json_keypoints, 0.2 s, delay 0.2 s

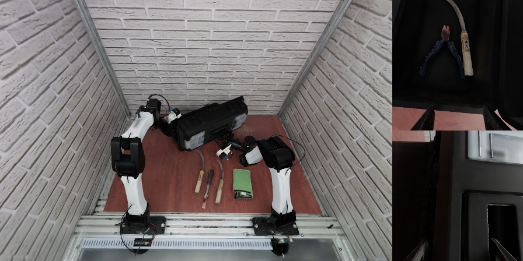R 432 -51 146, 38 92 12, -16 -6 99, 70. L 459 196 161, 27 -51 -82, -77 -62 14, 58. Camera -129 75 878, 64 -1 -77, 0 -100 2
{"right": {"points": [386.3, -161.3, 132.1, 439.6, -48.7, 101.7, 425.3, -54.1, 190.5]}, "left": {"points": [427.1, 257.2, 258.7, 429.3, 171.7, 166.0, 489.2, 220.0, 155.4]}}

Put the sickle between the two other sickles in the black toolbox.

{"right": {"points": [386.4, -161.3, 132.0, 437.0, -49.7, 117.7, 427.9, -53.1, 174.5]}, "left": {"points": [363.6, 287.3, 268.8, 380.9, 197.8, 181.4, 437.3, 251.7, 172.7]}}
